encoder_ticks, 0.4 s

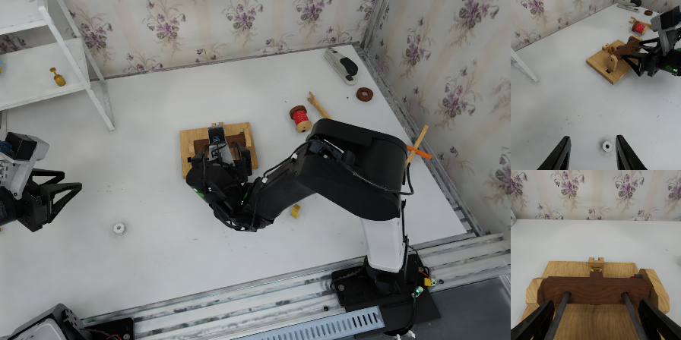R joints 58 112 47 36 56 23, 346 -25 87, 96 -5 -26, -4 -100 2, 83. L joints 22 55 47 -50 51 50, 246 260 206, 60 -60 -53, -71 -70 0, 43. Camera -115 -8 712, 52 -12 -84, -21 -98 0
2702,3323,2583,2463,2690,2310,83,2294,2676,2579,1484,2626,2622,43

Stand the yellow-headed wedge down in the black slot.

2750,3279,2560,2409,2735,2355,84,2294,2676,2579,1484,2627,2622,43
